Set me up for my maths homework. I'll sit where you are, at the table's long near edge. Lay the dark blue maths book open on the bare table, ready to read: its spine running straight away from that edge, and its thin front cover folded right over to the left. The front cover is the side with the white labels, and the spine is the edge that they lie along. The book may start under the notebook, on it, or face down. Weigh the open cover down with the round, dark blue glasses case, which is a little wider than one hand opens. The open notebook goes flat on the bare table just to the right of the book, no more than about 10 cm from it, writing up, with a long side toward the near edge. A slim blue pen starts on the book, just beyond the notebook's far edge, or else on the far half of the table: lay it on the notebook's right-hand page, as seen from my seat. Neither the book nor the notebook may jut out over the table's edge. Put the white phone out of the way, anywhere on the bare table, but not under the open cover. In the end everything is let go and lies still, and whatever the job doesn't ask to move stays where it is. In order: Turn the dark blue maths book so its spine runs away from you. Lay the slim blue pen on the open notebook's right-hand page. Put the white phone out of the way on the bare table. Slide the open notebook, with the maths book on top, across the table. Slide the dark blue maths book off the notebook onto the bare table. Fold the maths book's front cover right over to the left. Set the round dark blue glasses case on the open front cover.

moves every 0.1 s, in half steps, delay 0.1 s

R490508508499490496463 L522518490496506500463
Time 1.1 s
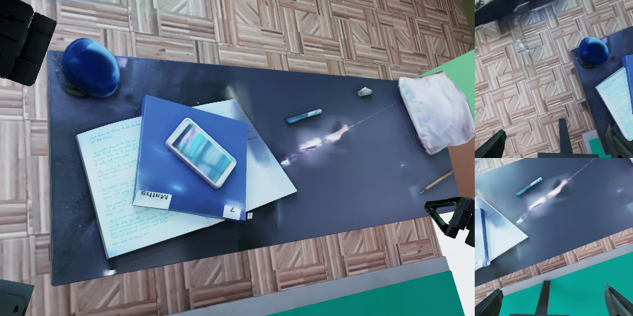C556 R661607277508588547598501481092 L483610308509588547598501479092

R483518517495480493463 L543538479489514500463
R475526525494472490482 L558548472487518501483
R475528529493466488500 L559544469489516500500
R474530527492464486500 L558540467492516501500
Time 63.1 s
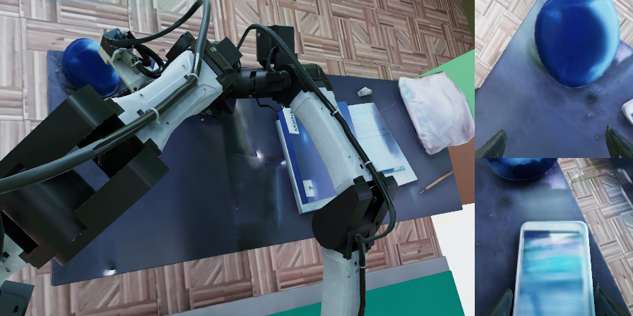C556 R572678345436576512518500598074 L538667319477594523573501569091

R512506498 L473474525511490502500
R513506499 L484476515509494501500
R512506498 L494480507508498499500
R512506498 L499484503
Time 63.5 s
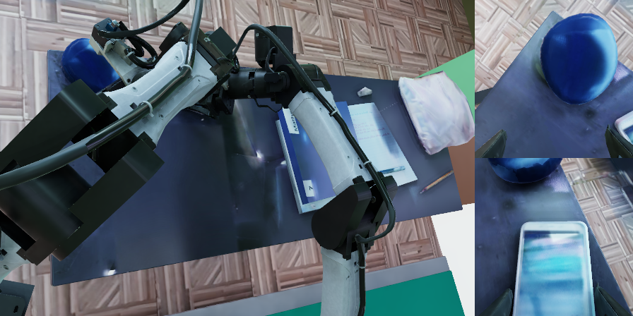C556 R571678344435575511517500599074 L534666322473593526569500572091

R510506498 L501486502
R511506500 L499490498
R511506500
R510504503 L499504496
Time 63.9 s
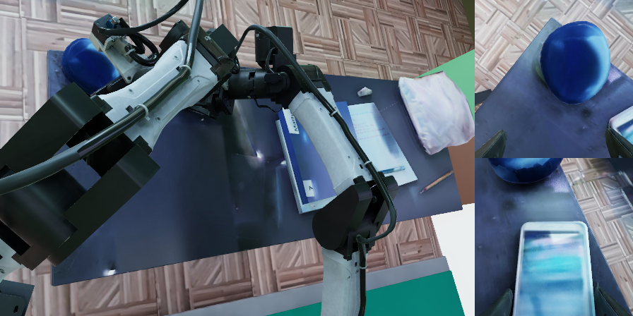C556 R571678344435575512517500599074 L534664322474592528569497572091

R510504503 L499506496
R510504503 L499506496
R510504503 L499506496
R507504502 L499506496
R506504500 L499504496
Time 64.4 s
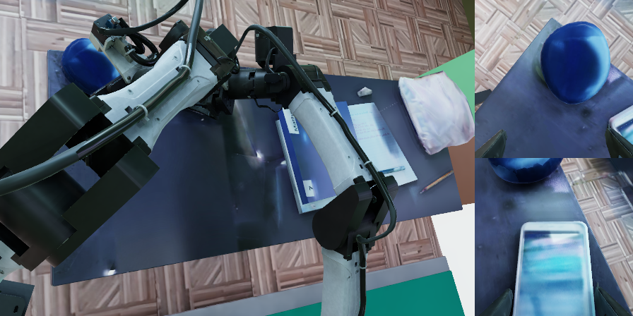C556 R571678344435575512517500599074 L534664322474592528569497572091

R504504500
R504502500
hold
hold
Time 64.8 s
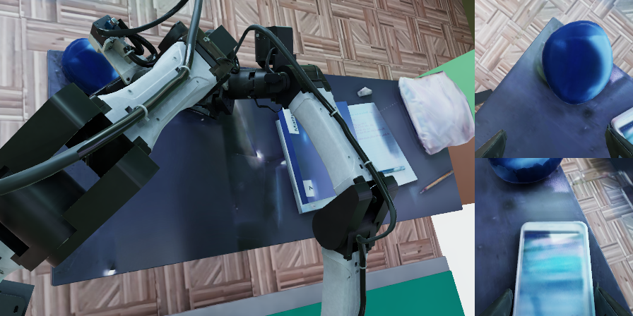C556 R571678344435575512518500598074 L534664322474592528569498572091

hold
hold
R503502501501498497518
R503502501501498497518
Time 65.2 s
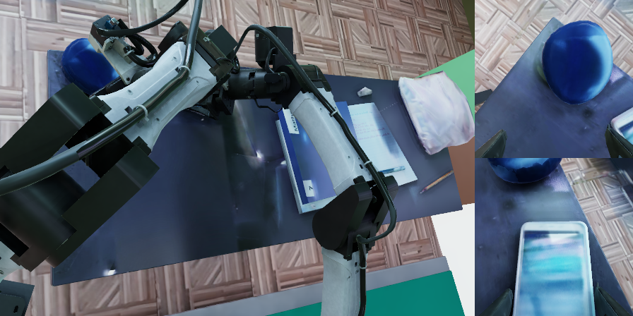C556 R572679344436576511518501598076 L534664322474592528569498572091

R497496508505498502513
R490486512507498508500
R490486512507498506500
R492486507505498507500
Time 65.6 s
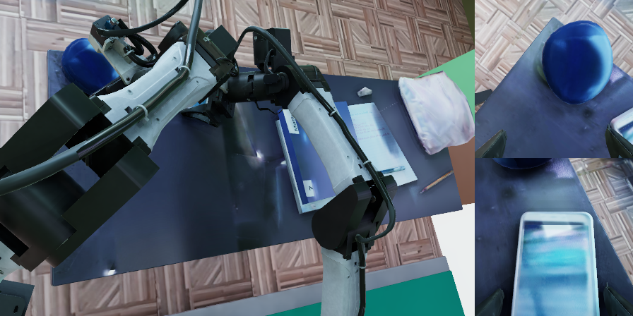C556 R573680343438578510518502598090 L534664322474593528569498572091

R508440503504498505500
R523398498504498505500
R546384502499514503489
R561386509498528501489
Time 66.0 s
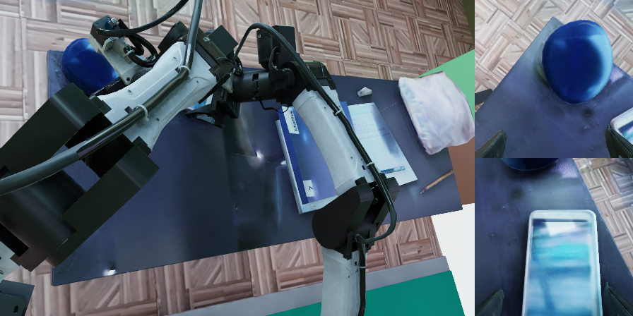C556 R575677341439579507519506598088 L534664322474593528569498572091

R571388507495540498494
R575388501492548495500
R577408494487552494500
R580430491483554494500
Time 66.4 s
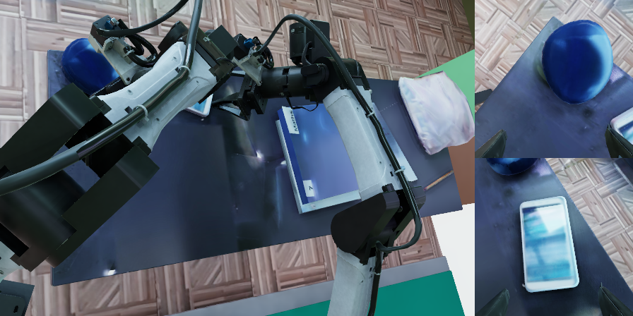C556 R586666342443581514535509593080 L534664322474593528569498572091

R582450490481556495500
R584458489483556494500
R582460490485556493500
R581456493486556492500
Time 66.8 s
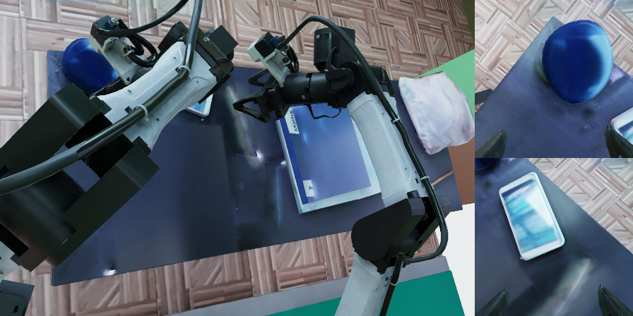C556 R598664341451585517558518579080 L534664322474593528569498572091

R580454495489558494500
R581456493489558494500
R583458492491558493500
R583458492491558493500
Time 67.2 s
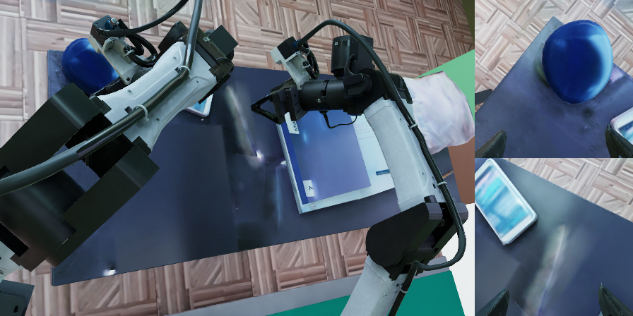C556 R610664340460589521578521560080 L534664322474593528569498572091

R583458492493560492500
R583458492493560494500
R584458491493560494500
R584458491495560493500
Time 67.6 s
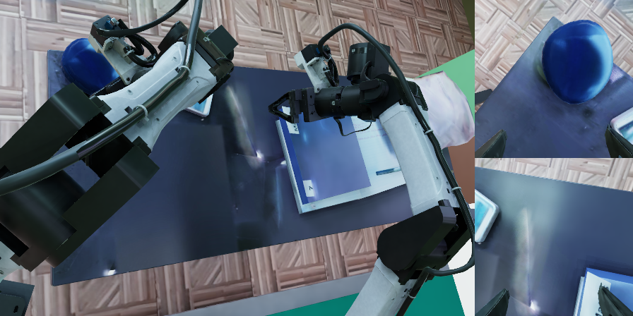C556 R622664339470592524591521535080 L534664322474593528569498572091

R584460489495560493500
R582460486495560491500
R582460486495560491500
R583458483495560493500
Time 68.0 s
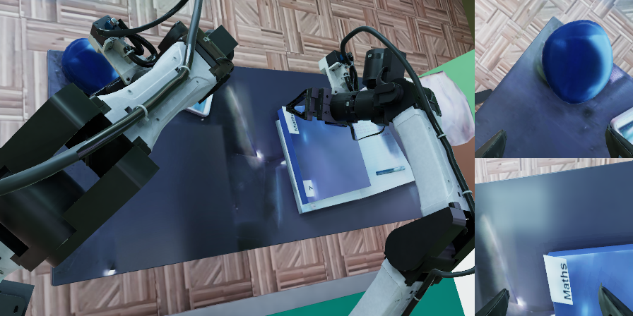C556 R634664339480595525598519507080 L534664322474593528569498572091

R585456487499560492500
R587454488501560491500
R586452489501560491500
R586450489503562490500
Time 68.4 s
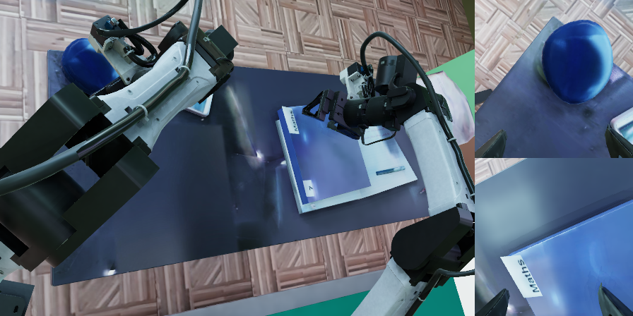C556 R646665337489597523597516479080 L534664322474593528569498572091

R586448495505562490500
R587448497506562487500
R587452499506562487500
R588464496504562488500
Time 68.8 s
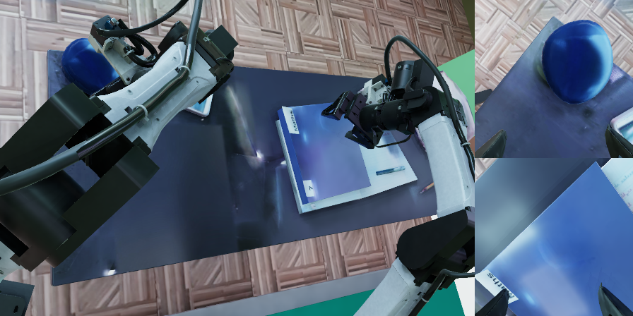C556 R658663335500597523588511453080 L534664322474593528569498572091

R588474496502562489500
R589486492500562489500
R589490492500562489500
R589490492501562487500
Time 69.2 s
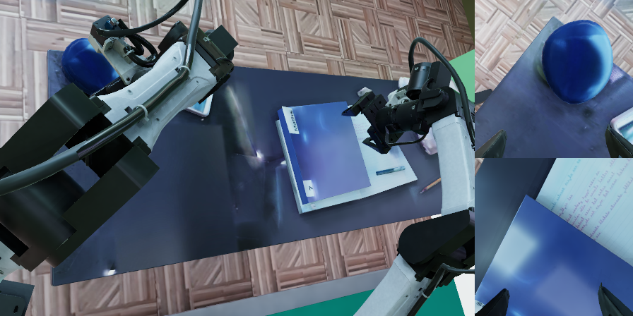C556 R671661334510597520571507430080 L534664322474593528569498572091

R585490493503558486500
R576492492505552485500
R565492492504546488500
R545488495505534490500
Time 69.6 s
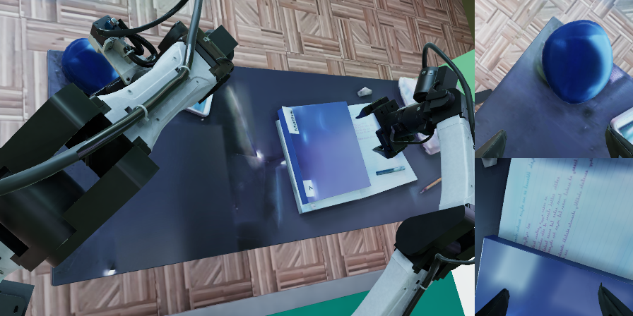C556 R682663334519597516552504414080 L534664322474593528569498572091

R539486496505528490500
R536486495505524490500
R537486496505524490500
R539488496503522490500
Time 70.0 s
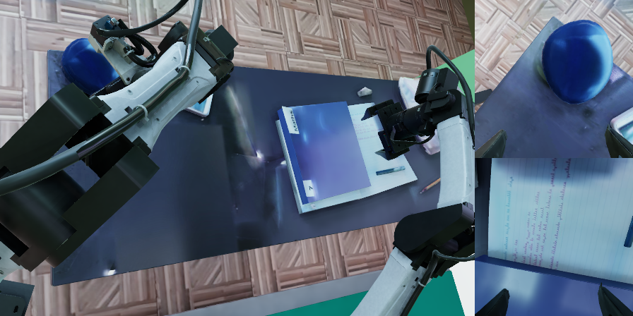C556 R686664333522596514542503409080 L534664322474593528569498572091

R537488496503522490500
R534488493503520492500
R532486494503520492500
R530484495503518492500
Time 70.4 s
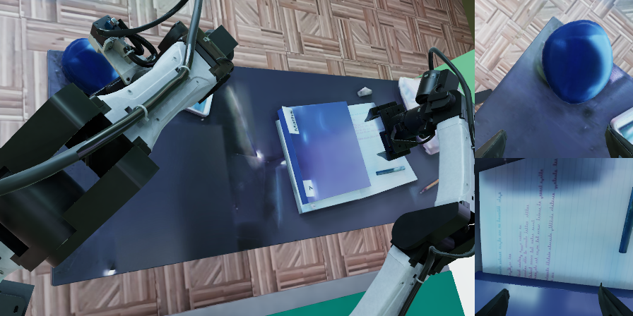C556 R689665333525596512535503406080 L534664322474593528569498572091

R524484495503514492500
R518484495502510493500
R515484494502508493500
R516484496502508493500
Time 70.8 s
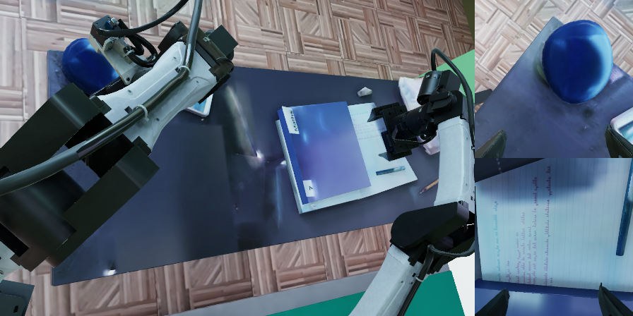C556 R691665333526596512531503405080 L534664322474593528569498572091

R515484494502508493500
R514484497502506495500
R509486496500504496500
R506488498
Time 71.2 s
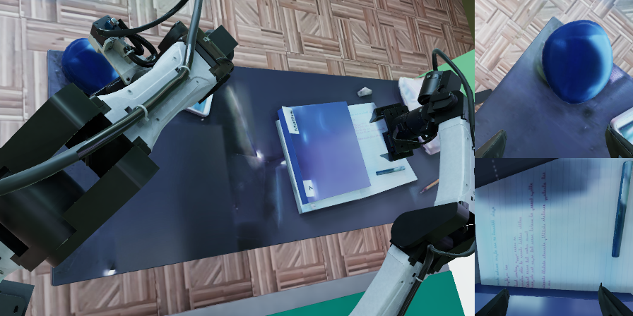C556 R692665333528595511529503404080 L534664322474593528569498572091

R501494502
hold
hold
hold
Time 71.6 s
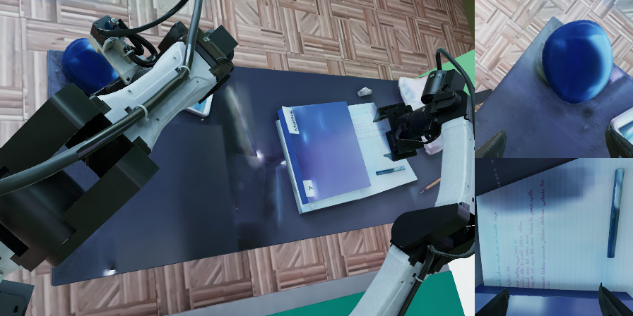C556 R693663333529595511528503404080 L534664322474593528569498572091

R498502501
R498502501
R498504501
R498506501
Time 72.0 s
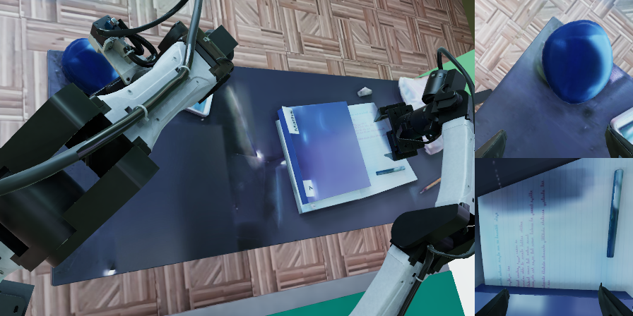C556 R693663333530595512528503404080 L534664322474593528569498572091

R497506499
R493536498501502502500
R490564497
R484572487497506503500
R484538487
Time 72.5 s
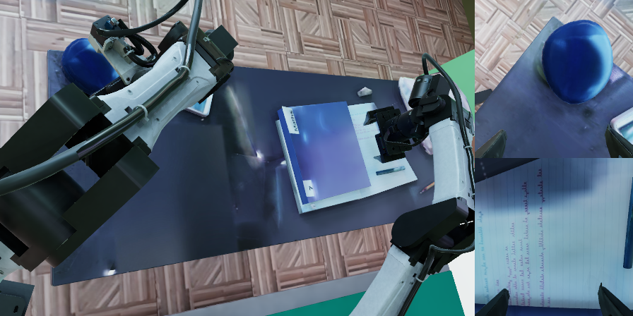C556 R693674333529595509527501404080 L534664322474593528569498572091

R488508496508504499500
R489496498506502498500
R488494496
R488496496
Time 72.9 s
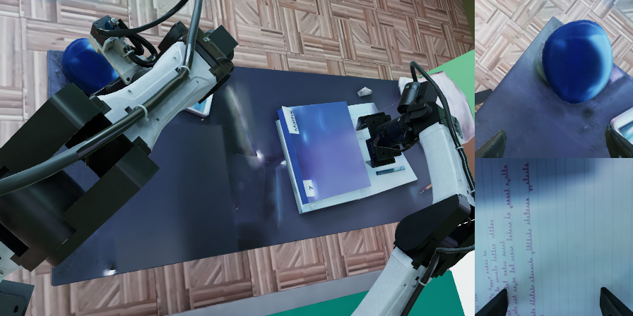C556 R693678332529595510525503403080 L534664322474593528569498572091

R488496496
R476502494498500507500
R464508490499500513500
R446512487495498521500
R427516483494496528500
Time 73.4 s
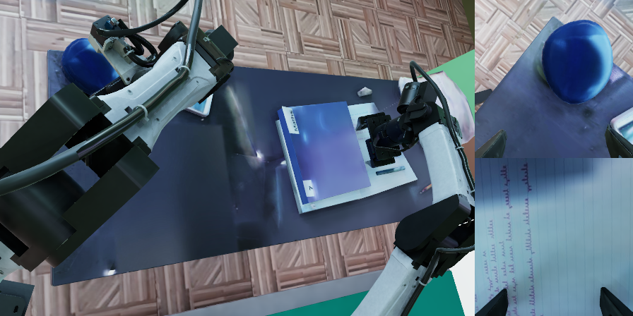C556 R693678332530595510524503403080 L534664322474593528569498572091

R409514481495496532500
R394514481494494534500
R380516477495492532500
R368516480495490527500
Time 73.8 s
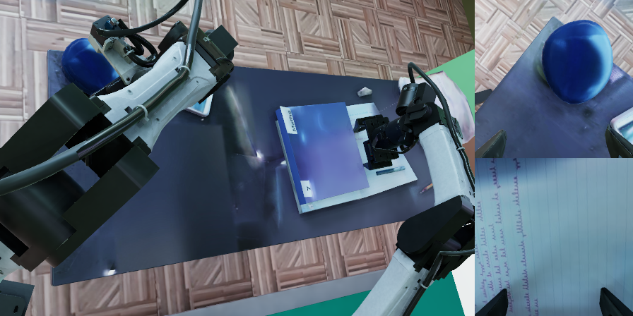C556 R688678329525596508522502403080 L534664322474593528569498572091

R361518478495488526500
R360520481496488523500
R363522477496490523500
R364524475494492524500
